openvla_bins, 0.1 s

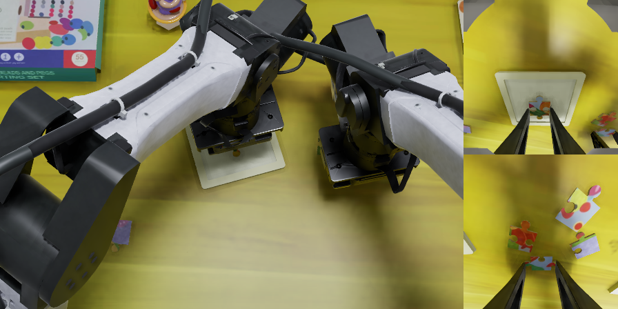R 153 19 873, 2 31 95, 98 -20 4, 42. L 2 -18 881, 1 31 95, 96 -25 8, 28. Camera 853, -2 -31 -95

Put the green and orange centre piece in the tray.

128 128 128 128 129 128 64 128 128 128 128 128 128 129
